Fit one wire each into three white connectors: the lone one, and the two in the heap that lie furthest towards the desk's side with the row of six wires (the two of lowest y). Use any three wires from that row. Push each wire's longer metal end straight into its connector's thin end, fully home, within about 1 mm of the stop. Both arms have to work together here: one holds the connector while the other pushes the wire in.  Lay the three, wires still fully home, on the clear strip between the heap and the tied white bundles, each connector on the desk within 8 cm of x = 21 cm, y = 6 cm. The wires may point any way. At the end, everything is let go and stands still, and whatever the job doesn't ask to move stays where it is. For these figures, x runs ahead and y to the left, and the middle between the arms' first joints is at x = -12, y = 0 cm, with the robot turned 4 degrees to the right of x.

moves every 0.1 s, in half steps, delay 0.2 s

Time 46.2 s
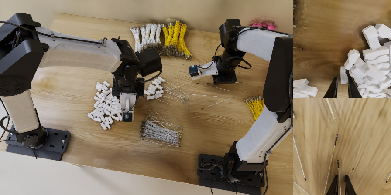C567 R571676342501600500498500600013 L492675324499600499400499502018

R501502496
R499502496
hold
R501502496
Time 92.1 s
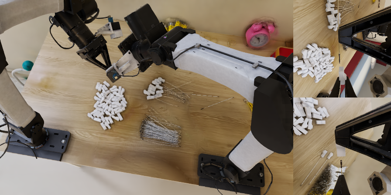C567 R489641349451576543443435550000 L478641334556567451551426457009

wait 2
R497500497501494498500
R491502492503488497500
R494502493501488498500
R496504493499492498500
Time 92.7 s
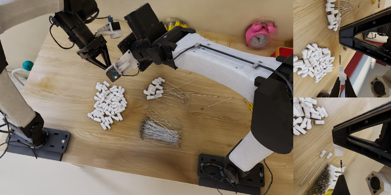C567 R488640349450575543443434549000 L478641334556567451551426457009

R496504493
R493506490499496498500
R489508484499494498500
R489508484499494498500
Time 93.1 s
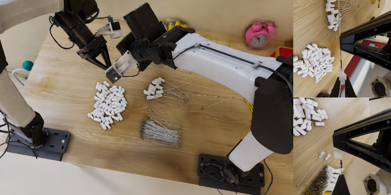C567 R487640348449575542441434546000 L478641334556567451551426457009

R493508490
R495508489
R495508489
R495508489
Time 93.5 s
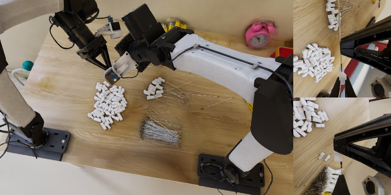C567 R486640347448575542440434545000 L478641334556567451552426457009

R495508489
R495508489
R495508489
R495508491
R497508490
R498508492 L503500503
R498508492 L503500503
R498508492 L503498503
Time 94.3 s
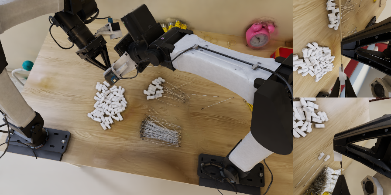C567 R486640347448575542440434544000 L477641334555567451552426457009

R498508492 L503498503
R498508492 L503498503
R500508492 L503498503
R500508494 L503498503
R500508494 L503498503
R500508494 L503498503
R500508494 L503498503
R500506494
R500506494
R500504494
R500504494
R499504496
R499504496
R499502496
R499502496
R499502496
R499502496
R507498510
R510498514501506498500
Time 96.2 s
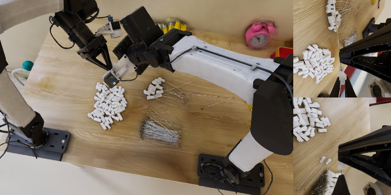C567 R484640345447575538439434544000 L478641335556567451551426457009

R510500514501506498500
R505498509502504499500
R501498504
R496498499501500498500
R493498496
R492498494
R492500494
R493498496
R495498497
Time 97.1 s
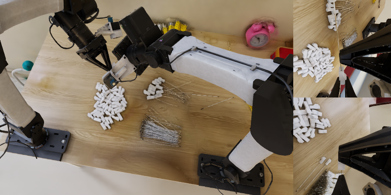C567 R484641344447575538438434544000 L478641334556567451552426457009

R495498497
R495498497
R495500497
R495500497
R495500497
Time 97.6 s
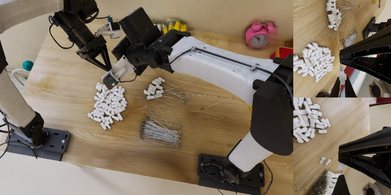C567 R484640344447575539438434543000 L477640334556567451552426457009

R495500497
R496500499
hold
hold
